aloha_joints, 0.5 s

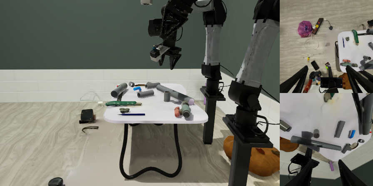R joints 31 92 82 -83 13 -20, 248 -124 172, 7 -21 -97, 77 -61 19, 63. L joints 12 76 98 -83 5 10, 275 275 315, 47 1 -88, 1 -100 -1, 95. Camera 294 938 319, 7 -96 -26, -100 -8 0
[0.215, 1.332, 1.705, -1.457, 0.093, 0.183, 1.00, 0.534, 1.601, 1.432, -1.456, 0.223, -0.344, 0.67]

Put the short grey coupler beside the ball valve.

[0.215, 1.332, 1.705, -1.457, 0.093, 0.183, 1.00, 0.633, 1.990, 1.456, -1.462, 0.222, -0.456, 0.66]
